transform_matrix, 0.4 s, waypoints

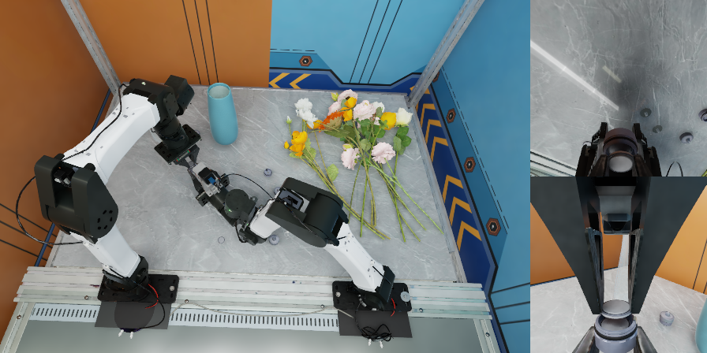R 296 183 124, 69 71 15, 70 -70 11, 25. L 299 190 160, 0 -15 -99, 72 -69 10, 18. Camera -139 -12 837, 51 0 -86, 3 -100 2
right matrix: -0.184 0.703 0.687 0.296 -0.024 -0.702 0.712 0.183 0.983 0.114 0.146 0.124; gripper: 0.025
left matrix: 0.695 0.719 0.004 0.299 0.711 -0.688 -0.146 0.190 -0.102 0.105 -0.989 0.160; gripper: 0.018

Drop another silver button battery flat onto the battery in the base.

right matrix: -0.185 0.703 0.687 0.296 -0.023 -0.702 0.712 0.183 0.983 0.115 0.146 0.124; gripper: 0.000
left matrix: 0.693 0.721 0.004 0.298 0.714 -0.686 -0.142 0.189 -0.099 0.102 -0.990 0.158; gripper: 0.006
